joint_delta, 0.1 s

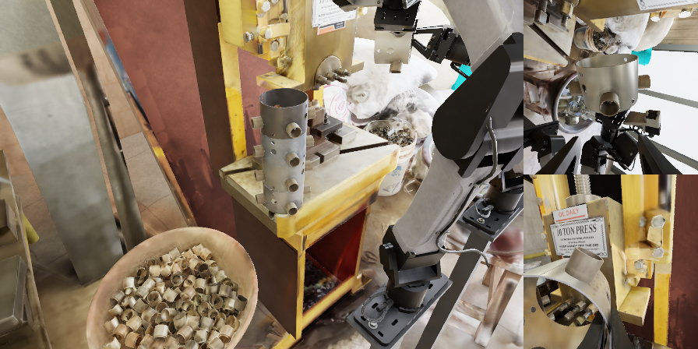R joints -21 46 30 34 -45 16, 300 -172 363, 88 42 21, 45 -89 -8, 7. L joints -27 78 111 -71 31 -68, 243 -30 431, 37 -75 -55, 23 -49 84, 55. Camera -134 585 568, 66 -47 -59, -61 -79 -5

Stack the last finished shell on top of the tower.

R512498504551529525493 L500500500500500500501
